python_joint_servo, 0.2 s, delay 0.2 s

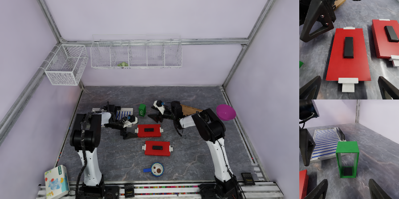R joints 25 135 73 46 -43 -12, 464 32 60, 36 91 -21, 93 -37 0, 65. L joints -4 116 64 -30 59 80, 343 133 46, 1 -86 -51, -100 -1 -1, 95. Camera -118 63 894, 64 -2 -77, -2 -100 1
right.servo_j([0.430, 2.363, 1.266, 0.803, -0.759, -0.201])
right.gripper.move(0.065)
left.servo_j([-0.077, 2.025, 1.115, -0.516, 1.029, 1.404])
left.gripper.move(0.095)

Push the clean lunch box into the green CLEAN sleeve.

right.servo_j([0.438, 2.383, 1.296, 0.783, -0.759, -0.199])
right.gripper.move(0.066)
left.servo_j([-0.092, 2.036, 1.109, -0.465, 1.024, 1.373])
